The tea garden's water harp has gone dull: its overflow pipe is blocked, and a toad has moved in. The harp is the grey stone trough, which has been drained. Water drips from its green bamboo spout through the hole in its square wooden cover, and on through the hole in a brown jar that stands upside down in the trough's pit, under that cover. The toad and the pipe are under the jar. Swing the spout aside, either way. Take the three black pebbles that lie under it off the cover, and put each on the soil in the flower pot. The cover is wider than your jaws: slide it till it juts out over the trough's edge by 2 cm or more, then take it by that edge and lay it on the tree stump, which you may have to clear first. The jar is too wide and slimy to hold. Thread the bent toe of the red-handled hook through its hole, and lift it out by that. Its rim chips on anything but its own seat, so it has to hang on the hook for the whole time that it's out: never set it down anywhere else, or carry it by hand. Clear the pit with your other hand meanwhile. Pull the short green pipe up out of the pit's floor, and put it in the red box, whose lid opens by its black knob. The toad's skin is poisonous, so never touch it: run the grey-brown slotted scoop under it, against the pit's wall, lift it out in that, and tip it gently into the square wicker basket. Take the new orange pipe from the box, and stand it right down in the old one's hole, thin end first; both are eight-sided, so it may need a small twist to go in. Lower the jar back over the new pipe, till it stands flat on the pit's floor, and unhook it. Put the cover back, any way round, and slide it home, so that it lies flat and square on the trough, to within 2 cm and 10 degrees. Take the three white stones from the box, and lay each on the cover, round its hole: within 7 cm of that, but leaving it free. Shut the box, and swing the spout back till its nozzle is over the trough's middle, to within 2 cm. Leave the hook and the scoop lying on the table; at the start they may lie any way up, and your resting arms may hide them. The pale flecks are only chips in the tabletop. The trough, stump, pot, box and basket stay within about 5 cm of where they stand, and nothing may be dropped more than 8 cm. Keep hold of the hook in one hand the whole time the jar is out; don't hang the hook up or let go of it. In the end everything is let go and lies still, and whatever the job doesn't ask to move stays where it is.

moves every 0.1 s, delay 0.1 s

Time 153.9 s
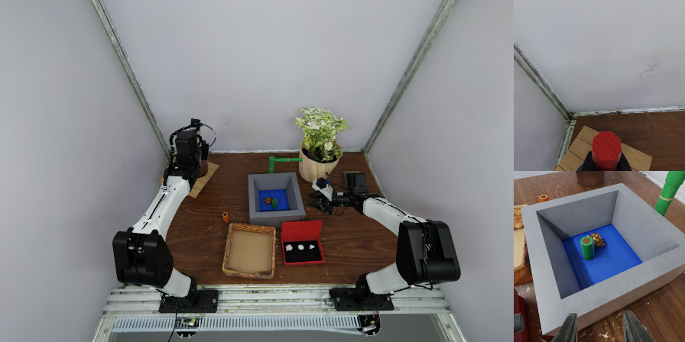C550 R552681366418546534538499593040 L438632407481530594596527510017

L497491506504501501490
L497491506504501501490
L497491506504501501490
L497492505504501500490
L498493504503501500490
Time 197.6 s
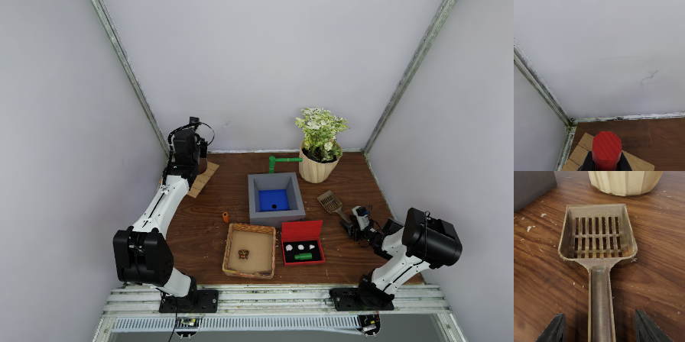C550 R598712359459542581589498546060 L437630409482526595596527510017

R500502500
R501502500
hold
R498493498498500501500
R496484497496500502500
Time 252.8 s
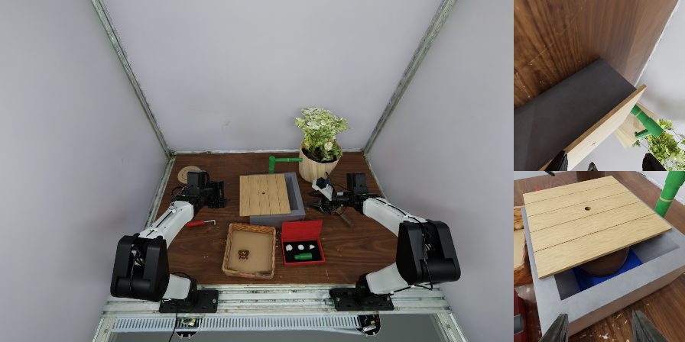C550 R552681366418546534538499593054 L467680378550565557495437577060

L495523505476487528500
L502524508483492521500
L501534502488494514500
L500538499491496509500
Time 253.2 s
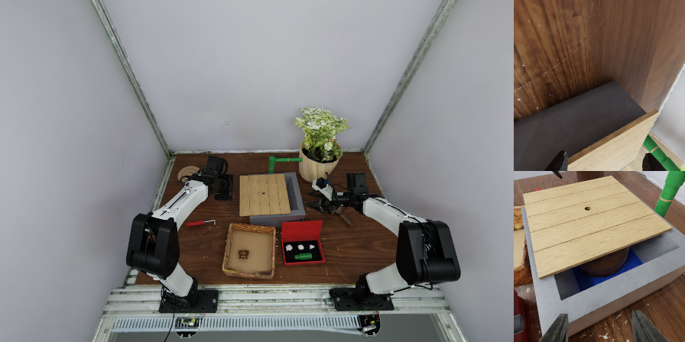C550 R552681366418546534538499593054 L470683383530584546501451587060

L498533498494497506500
L497529498496497504500
L497522499497498504500
L497516499497498503500
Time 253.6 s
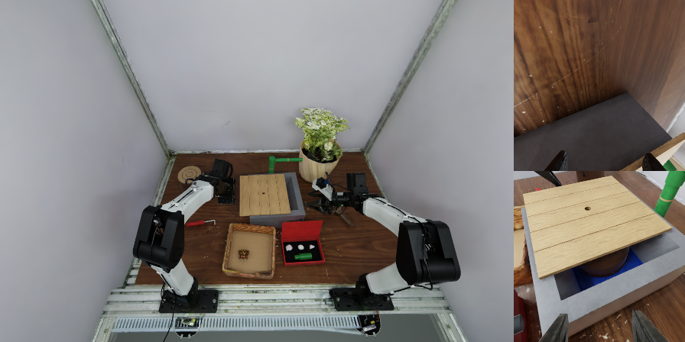C550 R552681366418546534538499593054 L471691382526586543501455590060

L497511500498498503500
L497511499497498504500
L496512497496498504500
L496512497496499504500
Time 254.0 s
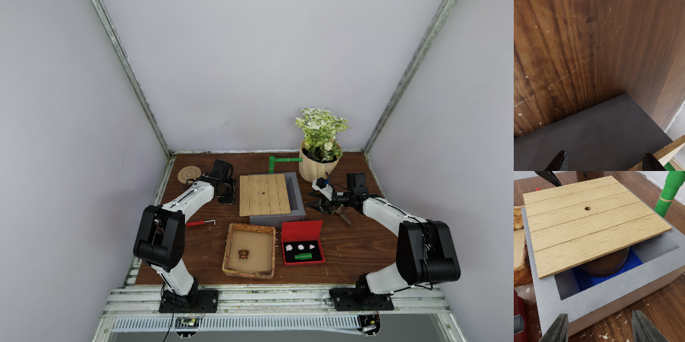C550 R552681366418546534538499593054 L471691383527586544501454589060

L496512497496499504500
L496512497496499504500
L496512497496498504500
L496512497496498504500
L496512497496499504500
L496512497496499504500
L496512497496499504500
L501513497496499504500
L505513497496499503500
L511512498495498502500
L515511499495498502500
L517509501496498502500
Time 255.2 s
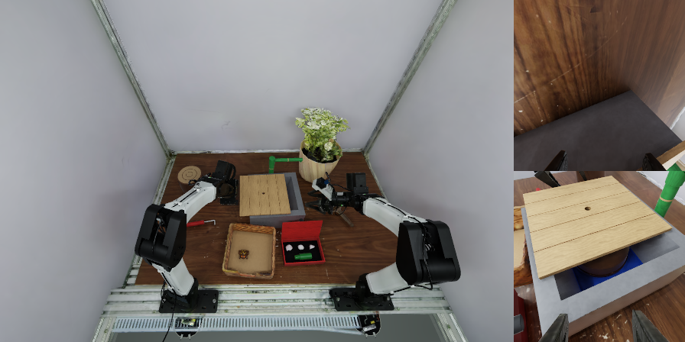C550 R552681366418546534538499593054 L474693382527586542501456590060

L518506502497497501500
L519505502496497501500
L520505502496498501500
L520505502496498501500
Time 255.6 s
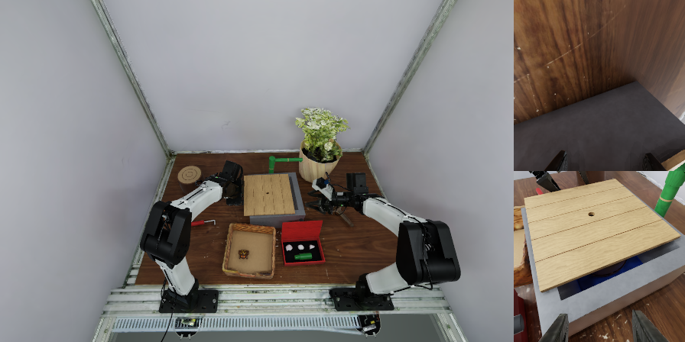C550 R552681366418546534538499593054 L482693383529587541500457590060

L519506500496498501500
L513507499496497501500
L508507499496498502500
L495502499497499503500
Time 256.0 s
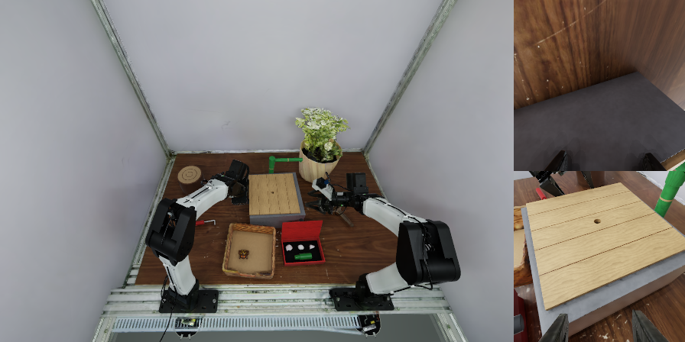C550 R552681366418546534538499593054 L485693383528587541498458591060

L483497499498500504500
L472489499499500505500
L464482498500500505500
L464479497501500505500
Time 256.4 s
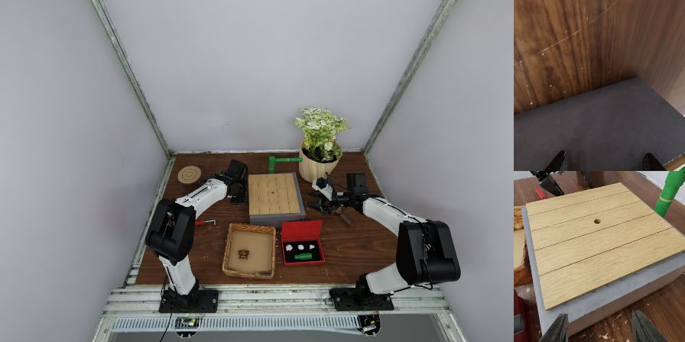C550 R552681366418546534538499593054 L480692384526588541498458591060

L471481496500501505500
L483491494498502504500
L491498494497502503500
L494498496498501503500
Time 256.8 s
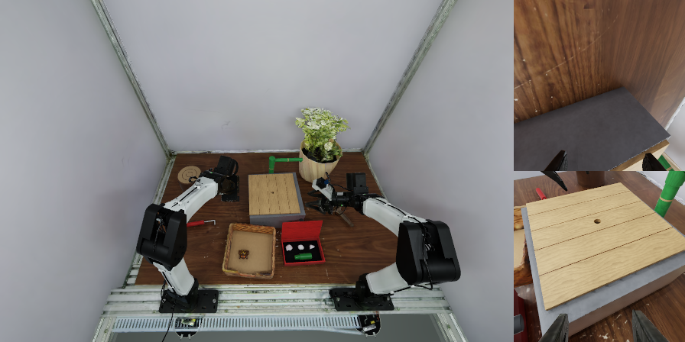C550 R552681366418546534538499593054 L474688383524587542499457590060

L495497497
L495497497
L495497498
L495497497
L495497497
L495497497
L495497497
L495497498
L496496498
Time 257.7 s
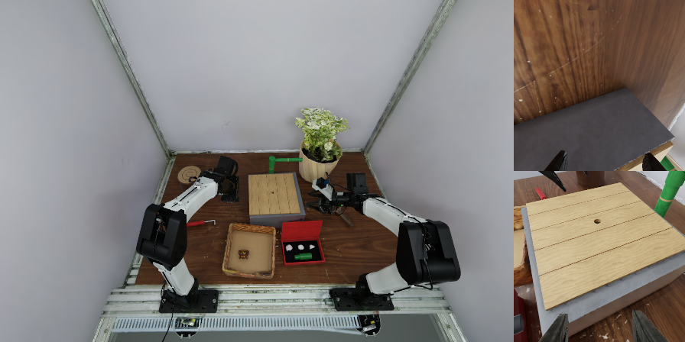C550 R552681366418546534538499593054 L474688382524588541500458591060

L497495500
L498495501
L498495502
L498495502
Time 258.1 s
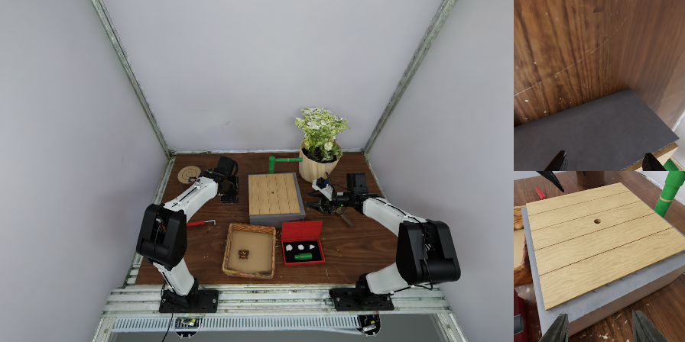C550 R552681366418546534538499593054 L474689382524589540500459591060

R502503487499498490492 L492483499504509506500
R504505474497495479492 L487471496508518511500
R506495463502490468494 L472463492517528519500
R505483457507485460500 L460462488524535525500
R506483456511478456500 L450472480525538532500
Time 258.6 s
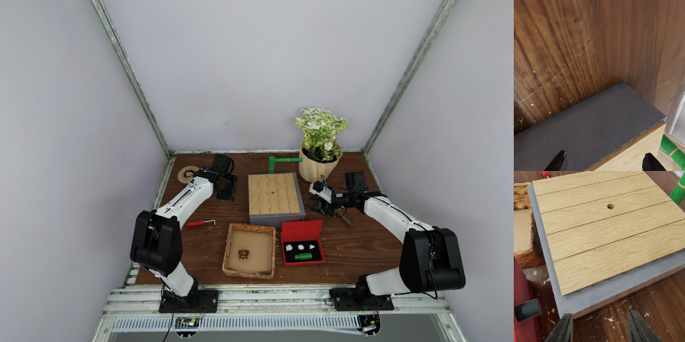C550 R552679360426560531532491594047 L470680380524586545520450585060

R507489456513473453500 L446481476523538538500
R509499459512469452500 L447484477522538542500
R509503461512467453500 L447483478521537544500
R509503465513465456500 L446481479520535547500
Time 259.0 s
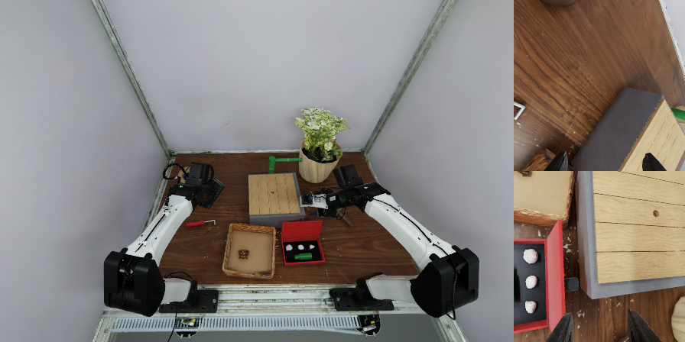C550 R549672347450583524488466593047 L453670370515579559567448553060

R509501468515464458500 L446480479518533549500
R508502472515462460500 L447479481516531552500
R507502475515461461500 L447478482514528554500
R503504480516461465500 L458494486509518541500
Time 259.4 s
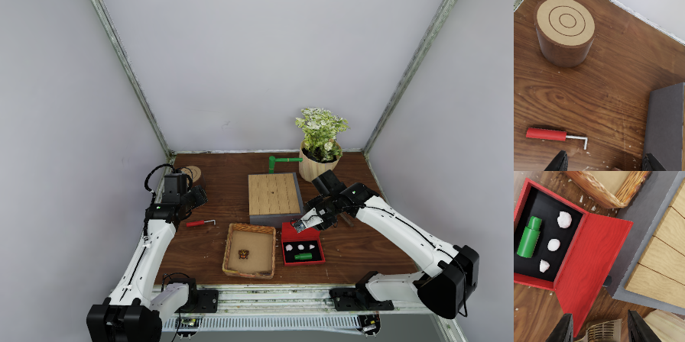C550 R546671337473594522441466573047 L437662361500570572595478521060

R499508482517461467500 L469509489505509528500
R497520484513468474500 L483521496502504515500
R497532485509475479500 L490521502501502508500
R500544496505486486500 L493510506502500505500
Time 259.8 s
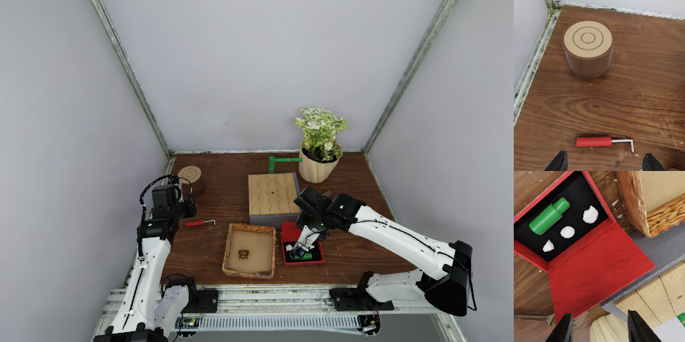C550 R542675330486595528412475541047 L431667356493568573599497513060

R498547506504494494500 L495501508504499504500
R500550510503498497500 L495497508504499503500
R501552508502499497500 L496499506503499502500
R503546506502499497500 L496499505
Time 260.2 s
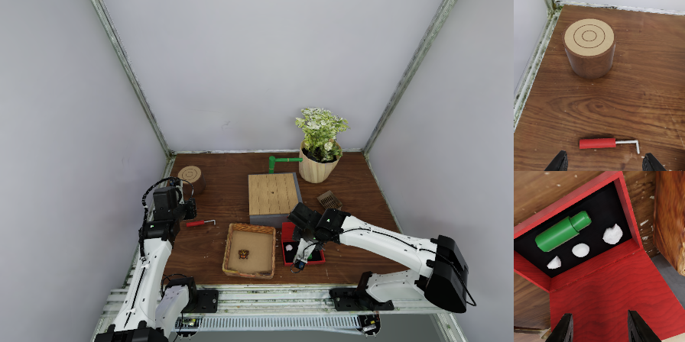C550 R542689329490596528409480535047 L431667357492567574599499512060

R504541505501500496500 L496500504
R503529506 L496500504
R502522506 L496500504
R502514505 L497500504
